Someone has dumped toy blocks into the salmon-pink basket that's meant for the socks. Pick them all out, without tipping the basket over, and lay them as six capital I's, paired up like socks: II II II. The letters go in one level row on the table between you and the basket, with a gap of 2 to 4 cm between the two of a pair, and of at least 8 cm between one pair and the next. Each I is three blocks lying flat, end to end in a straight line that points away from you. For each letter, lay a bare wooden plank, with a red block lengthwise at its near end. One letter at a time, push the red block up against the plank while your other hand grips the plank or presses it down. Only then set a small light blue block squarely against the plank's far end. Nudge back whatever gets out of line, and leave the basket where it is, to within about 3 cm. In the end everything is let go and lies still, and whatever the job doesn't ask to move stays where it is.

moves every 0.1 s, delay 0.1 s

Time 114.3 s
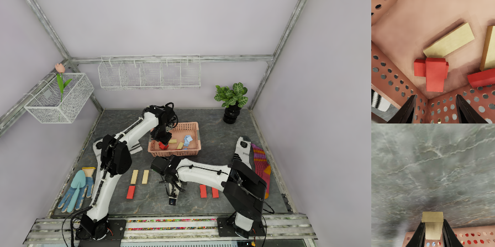C551 R491685312504596526402500519024 L463679358496600503585505448054

R500500502500515504490 L510502517510501489500
R500500503499516504490 L509496518510500490500
R499500503499517505490 L507497516508500492500
R499500503499514504490 L504496512506500493500
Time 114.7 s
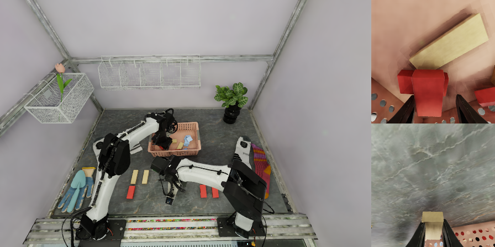C551 R491685311505597526406496534024 L464689357500600503585501447054

R498500503499515505490 L502496509505500495500
R498500503499518506490 L502495509504500495500
R498500504500521506490 L502495509504500495500
R498500505500522507490 L502495509504500495500
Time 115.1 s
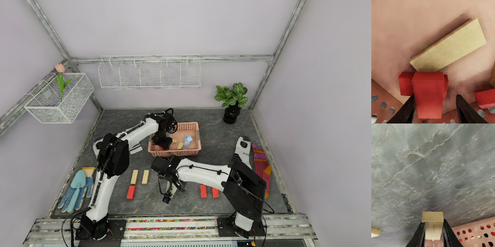C551 R491685311505597525412492546024 L464689357501600504585501447054

R497500505499523507490 L502495509504500495500
R497501505499523507490 L502495509504500495500
R497500505499523508490 L502495509503500495500
R496500505499523508490 L502495509503500495500
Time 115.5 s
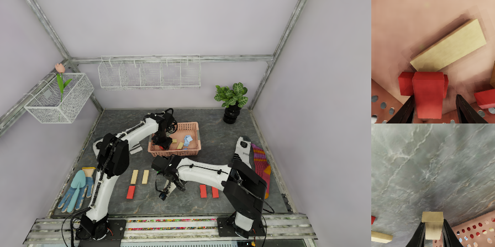C551 R491685312505597525422489561024 L464689357501600504585501447054

R496501505499523508490 L502495509503500495500
R495501505499523508490 L502495509503500495500
R495501505499523508490 L502495509504500496500
R495501505499523509490 L502496509504500496500
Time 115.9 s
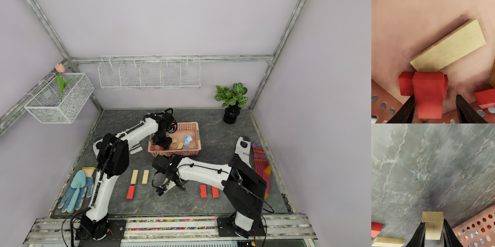C551 R491685312505597524438484577024 L464689358502600504585500447054

R494501505499524509490 L502496506503500497500
R494501505499524509490 L501497502
R494501505499523509490 L500497501
R493501505499523509490 L500497500
